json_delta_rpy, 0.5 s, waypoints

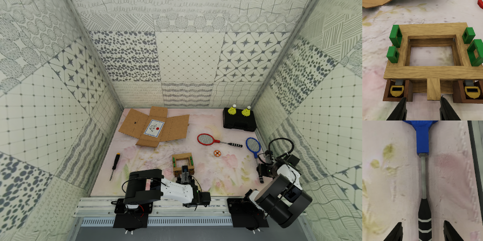R 181 -449 43, 39 -4 -92, -16 -99 -3, 47. L 148 39 47, 80 14 -58, 12 -99 -6, 37. Camera -94 53 859, 63 0 -77, 0 -100 0

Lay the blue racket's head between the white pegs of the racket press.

{"right": {"position": {"x": -0.6, "y": -3.0, "z": -25.3}, "rotation": {"roll": -1.5, "pitch": 1.4, "yaw": 0.4}, "grip": 0.50}, "left": {"position": {"x": 10.0, "y": -7.9, "z": -9.7}, "rotation": {"roll": -2.4, "pitch": 0.6, "yaw": -0.1}, "grip": 0.42}}
